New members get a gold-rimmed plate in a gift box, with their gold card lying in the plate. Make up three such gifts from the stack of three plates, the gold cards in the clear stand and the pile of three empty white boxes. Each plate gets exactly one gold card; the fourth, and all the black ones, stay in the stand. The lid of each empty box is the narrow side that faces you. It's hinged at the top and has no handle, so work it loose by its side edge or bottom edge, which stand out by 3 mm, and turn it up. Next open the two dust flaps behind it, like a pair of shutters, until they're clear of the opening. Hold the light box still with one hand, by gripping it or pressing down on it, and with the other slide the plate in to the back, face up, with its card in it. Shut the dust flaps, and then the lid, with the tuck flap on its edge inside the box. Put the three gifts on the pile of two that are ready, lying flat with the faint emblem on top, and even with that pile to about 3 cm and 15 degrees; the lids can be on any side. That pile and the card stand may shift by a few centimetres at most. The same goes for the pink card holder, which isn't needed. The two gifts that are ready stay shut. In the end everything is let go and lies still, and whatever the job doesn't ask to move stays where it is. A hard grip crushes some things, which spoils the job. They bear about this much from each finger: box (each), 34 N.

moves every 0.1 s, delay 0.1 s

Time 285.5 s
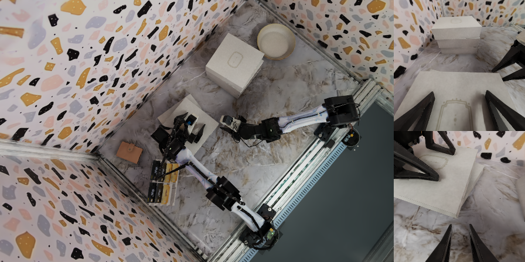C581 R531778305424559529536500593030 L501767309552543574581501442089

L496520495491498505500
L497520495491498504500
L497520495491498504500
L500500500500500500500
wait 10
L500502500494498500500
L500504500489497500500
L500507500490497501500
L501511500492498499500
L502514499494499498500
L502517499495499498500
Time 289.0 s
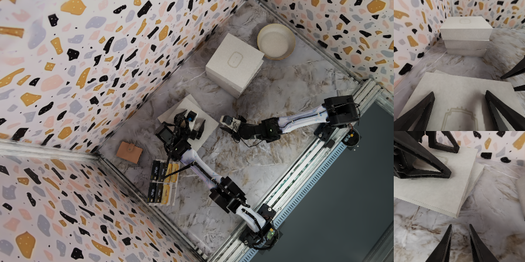C581 R531778305424559529536500593030 L500767313544543579587500451089

L501516496491496499500
L501516496491497499500
L501516495491497499500
L501516495491497499500
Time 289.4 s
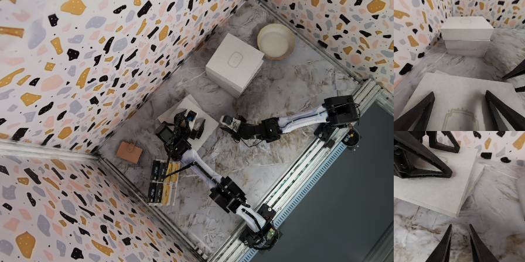C581 R531778305424559529536500593030 L500767313544543579587500451089

L501516495491497500500
L501516495491497499500
L501516495491497499500
L501516495491497499500
L501516495491497499500
R499500497500503500500 L501517495491497499500
R498501494500506500500 L501519495491497499500
R498501492501508500500 L501519495491497499500
R501502491501509500500 L501519495491497500500
R503502495501508499500 L501519495491497499500
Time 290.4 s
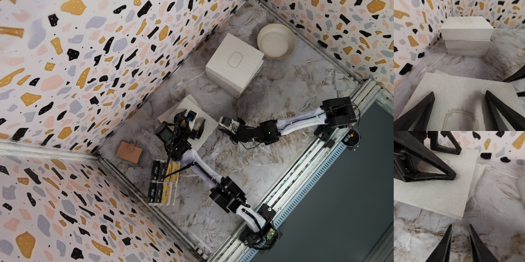C581 R529777302425558532540501592030 L500767313544543579587500451089

R502502500501507499500 L501519495491497499500
R500502503502507499500 L501519495491497499500
R499502504502505499500 L501519495491497499500
R498503504502503499500 L501519495491497499500
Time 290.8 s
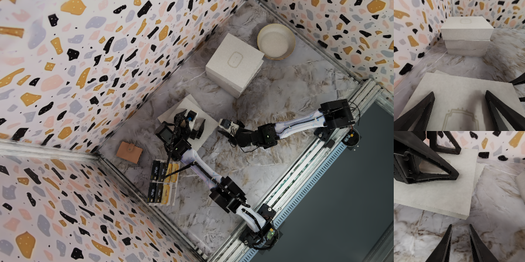C581 R528778301427558536545501589030 L500767313544543579587500451089

R499502504502502498500 L501519495491497499500
R497502504 L501519495491497499500
R499501504 L501519495491497499500
R501501504 L501519495491497500500
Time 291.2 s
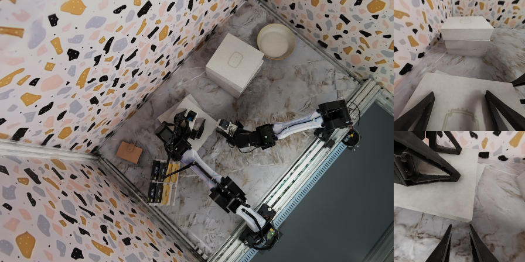C581 R527778301427558536545501589030 L500767313544543579587500451089

R503502503 L501519495491497499500
R503502503 L501519495491497499500
R502501503 L501519495491497499500
R502501503 L501519495491497499500
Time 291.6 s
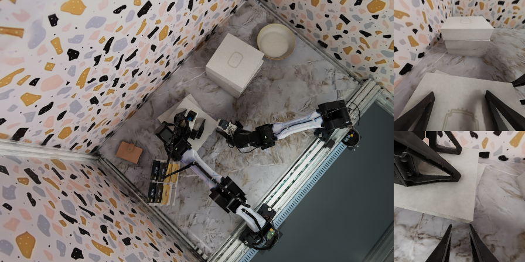C581 R527778301427558536545501589030 L500767313544543579587500451089

R502501503 L501519495491497499500
R501501502 L501519495491497499500
L501519495491497499500
L501519495491497499500
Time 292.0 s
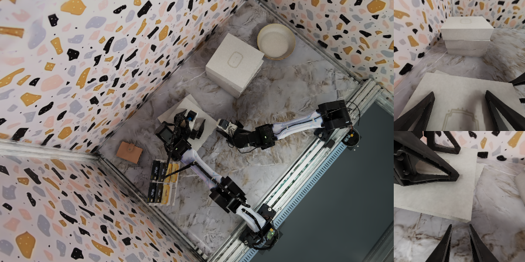C581 R527778301428558538546499589030 L500767313544543579587500451089

L501519495491497499500
L501519495491497499500
L501519495491497499500
R498497499499500502500 L501519495491497499500
R496495499499500503500 L501519495491497499500
R496495499499500503500 L501519495491497499500
R497495499499500503500 L501519495491497499500
R497496499499500503500 L501519495491497499500
R497496499499500503500 L501519495491497499500
R497496499499500503500 L501519495491497499500
R497496499499500503500 L501519495491497499500
R497496499 L501519495491497499500
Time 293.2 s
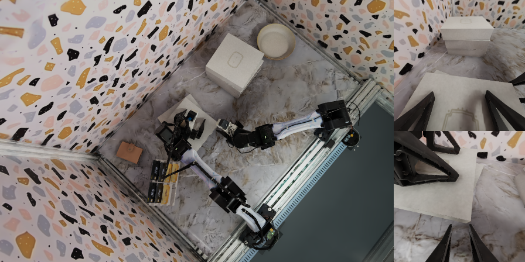C581 R527778301428558538546500589030 L500767313544543579587500451089

R498498499 L501519495491497499500
L501519495491497499500
L501519495491497499500
L501519495491497499500
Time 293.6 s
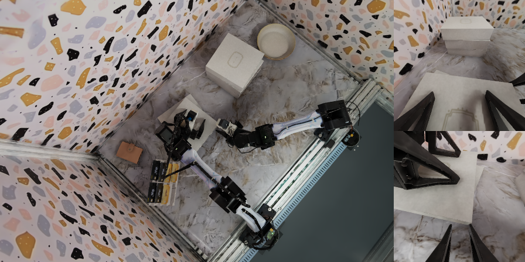C581 R526777301427557538546501589030 L500767313544543579587500451089

L501519495491497499500
L501519495491497499500
R499500498499499501500 L501519495491497499500
R498500496498498501500 L501519495491497499500
R495498492496496502500 L501519495491497499500
R492497488494495503500 L501519495491497499500
R492497488494495503500 L501519495491497499500
R492497488495495503500 L501519495491497499500
R493496488494494504500 L502519495491497499500
R493496487494493504500 L502519495491497499500
R495496486493492504500 L502519495491497499500
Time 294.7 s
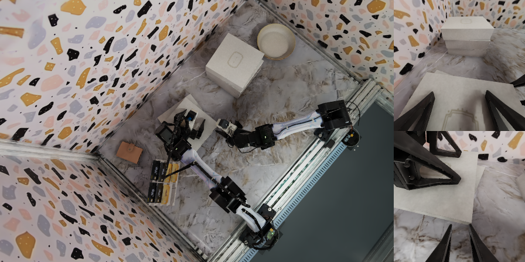C581 R526777300426556536545503589030 L500767313544543579587500452089

R497496485493492504500 L502519494491497499500
R499495485493492503500 L503519494491498499500
R500493484493491503500 L503519494491498499500
R501491485493491504500 L503519494490498499500
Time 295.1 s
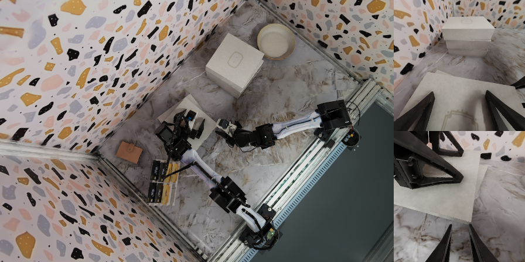C581 R525778299424556532543507590030 L500767313543543579588500452089

R503489485493492504500 L503519494490498499500
R504486485493491504500 L503519494490498499500
R504482487493492505500 L503518494491498499500
R505480488494493505500 L503518494491498499500
